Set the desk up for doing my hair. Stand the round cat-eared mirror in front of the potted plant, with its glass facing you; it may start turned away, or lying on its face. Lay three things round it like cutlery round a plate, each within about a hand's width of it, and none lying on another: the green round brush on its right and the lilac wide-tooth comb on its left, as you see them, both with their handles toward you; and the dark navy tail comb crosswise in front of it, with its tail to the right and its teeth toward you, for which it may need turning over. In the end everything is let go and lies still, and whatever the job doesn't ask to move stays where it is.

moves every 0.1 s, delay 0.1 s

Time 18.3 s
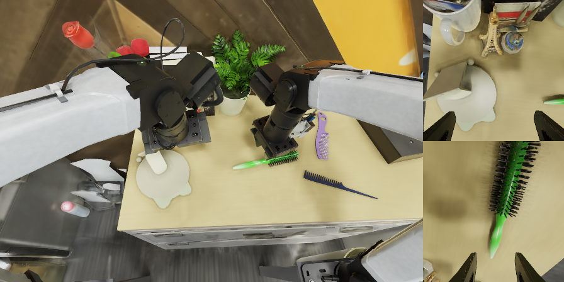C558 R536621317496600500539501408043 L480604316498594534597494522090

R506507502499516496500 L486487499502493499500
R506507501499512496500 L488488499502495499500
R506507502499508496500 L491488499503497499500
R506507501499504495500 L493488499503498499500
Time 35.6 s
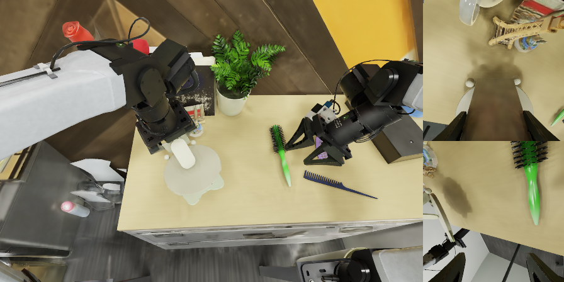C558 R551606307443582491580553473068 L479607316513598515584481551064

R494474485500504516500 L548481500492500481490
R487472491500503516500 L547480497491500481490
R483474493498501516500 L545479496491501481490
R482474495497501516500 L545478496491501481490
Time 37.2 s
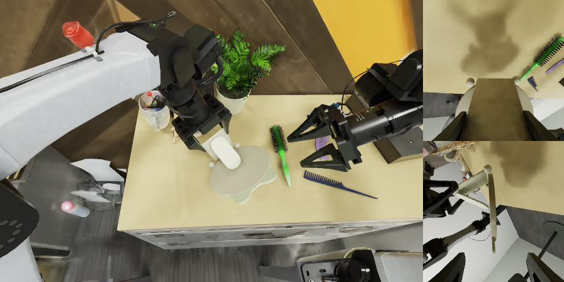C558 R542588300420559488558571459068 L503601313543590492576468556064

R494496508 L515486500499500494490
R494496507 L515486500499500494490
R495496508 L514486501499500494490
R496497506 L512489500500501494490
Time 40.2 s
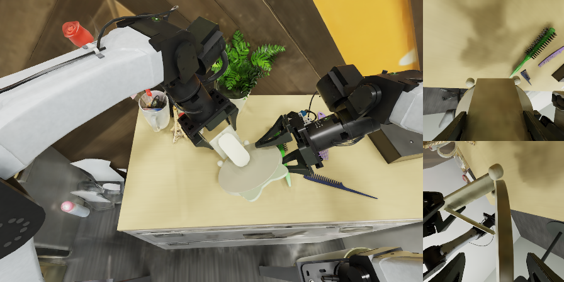C558 R527595299419557485557571458068 L507597313549587491574464556064

R501501497
hold
hold
hold
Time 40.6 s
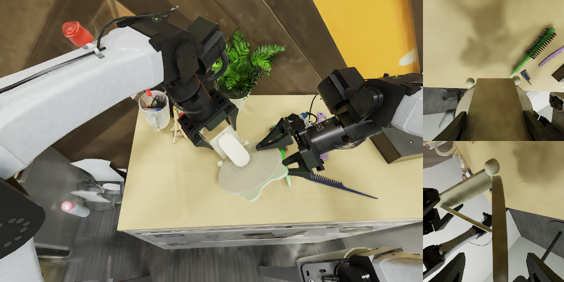C558 R528595298419557485557570458068 L507597313549587491574464556064

R500501500500500500460
R500500501500500500460
R500500500500500500460
R500500501500500500471
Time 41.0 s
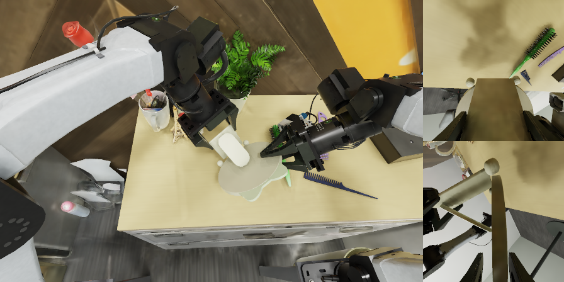C558 R528595298419557485557571458022 L507597313549587491574464556064

R500500501500500500485
R500500501499501499492
R500500500499501499492
R500500500500501499492
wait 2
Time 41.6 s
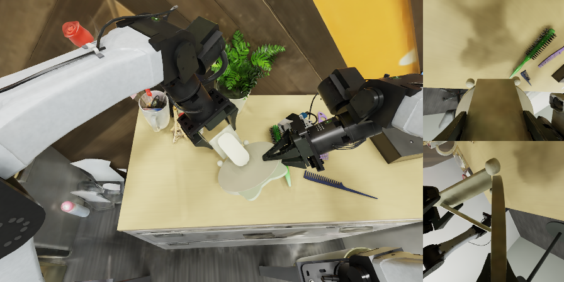C558 R528595298419557486557571459009 L507597313549587491574464557064

hold
hold
hold
hold
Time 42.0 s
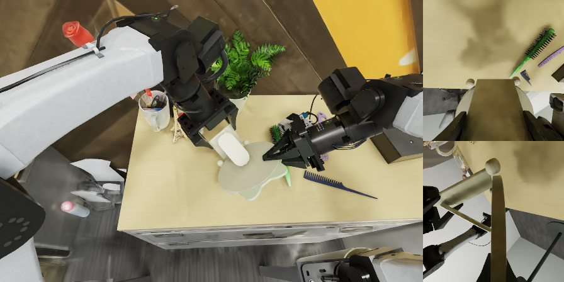C558 R528595298419557486557571459009 L507597313549587491574464556064

hold
hold
L500500499500500500527
L500500499500500500527
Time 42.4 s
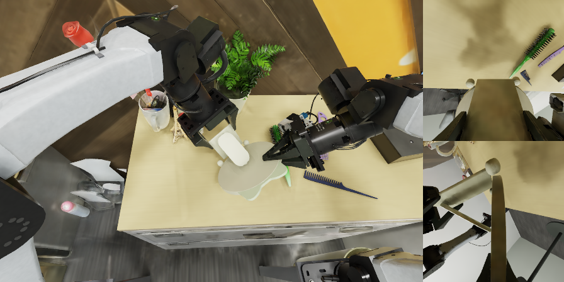C558 R528595298419557486557571459009 L507597313549587491575464556066

L499500499500500500522
R499498500 L497501501
R498497500501498503492 L496501502
R498497500501498503492 L496501502
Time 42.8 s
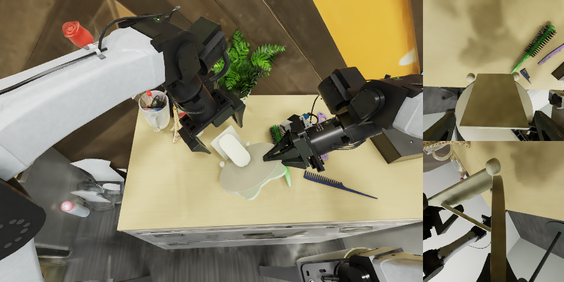C558 R528596298421560487559568457009 L508597312550586490574464556089

R498497500501498503492 L490490504
R498497500501498503492 L484479505
R499497502496501502492 L480467507502498500500
R499498505492504501492 L478461510503496499500
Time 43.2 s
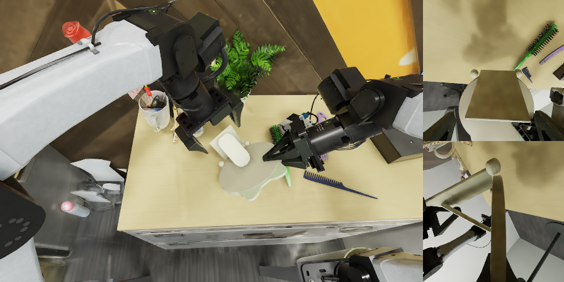C558 R528595298420559486558570458009 L505594312548587489574466557089

R500498509491506501492 L478460507503496499500
R500496513488509500492 L478457505503493498500
R500494517485511500492 L478456504503491497500
R501493517486512500492 L480460502503490497500
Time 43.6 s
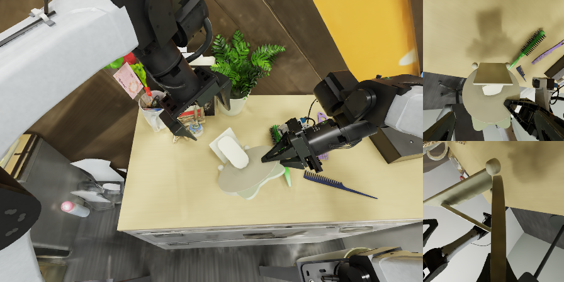C558 R527597298420557483557565449009 L499583314549587492571466562089

R501494519484513499492 L486471501503493497500
R501494520481514499492 L492482499502496498500
R502495522478516499492 L495490499
R502496522477517498492 L495493500
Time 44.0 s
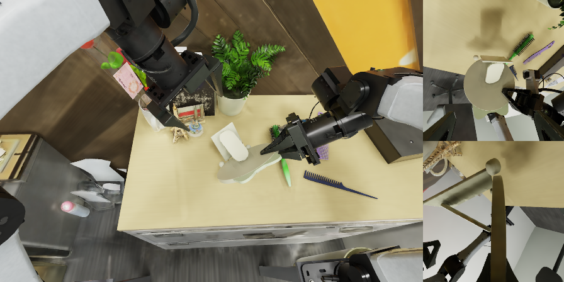C558 R527597303419555482551554433009 L496576314551586497566463565089

R502496522476517498492 L495493500
R502497523476517498492 L495493500
R503498523476517498492 L496493500
R504498522476517498492 L498494499
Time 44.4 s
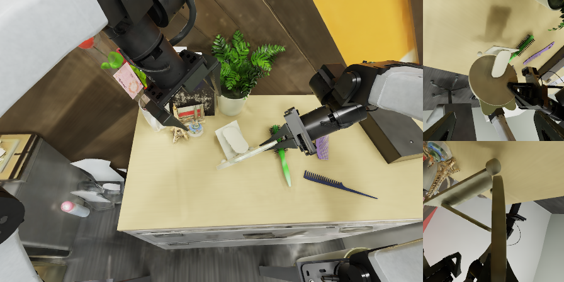C558 R528598308418554482542535416009 L495576315551586497566463566089

R504498522475517498492 L499495499
R504499522475517498492 L499497499
R504500522475516498492
R505500522475516498492
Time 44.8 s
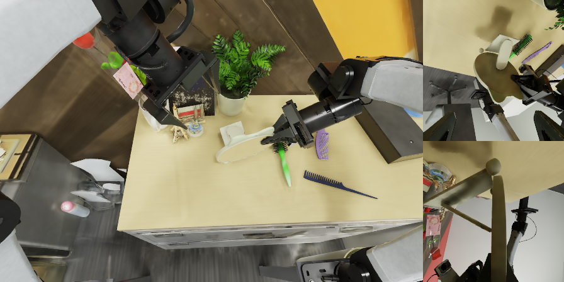C558 R529599313416551481529512405009 L495574314552586498565462565089

R505500522475516499492
R505501522475516498492
R505502521475516498492
R505503521475516498492
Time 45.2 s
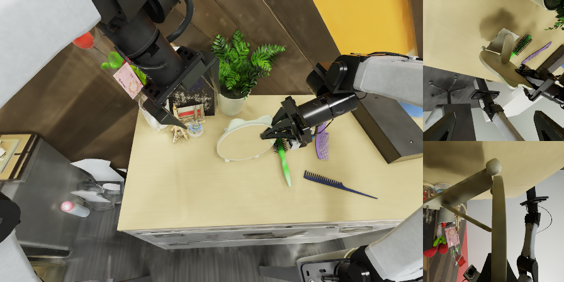C558 R529601318415549480516489402009 L495574314552586498565462565089

R506508521474516498492
R506512521474516498492
R505509516480512499492
R504509512487509499492
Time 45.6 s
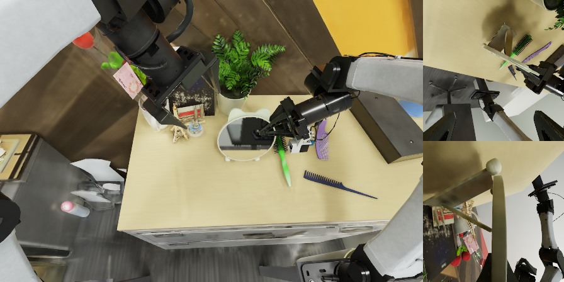C558 R531605323413546480503465406009 L495574314552586498565462565089

R503508511493506500492
R503510509494505500492
R504512507494504499492
R504511505495504499492
